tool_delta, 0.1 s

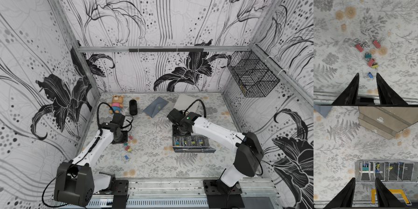R 136 742 396, 0 95 31, 100 1 -1, 44. L -220 772 364, -2 97 25, 100 0 10, 37. Camera 882, 0 76 64, 100 0 0

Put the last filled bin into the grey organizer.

done
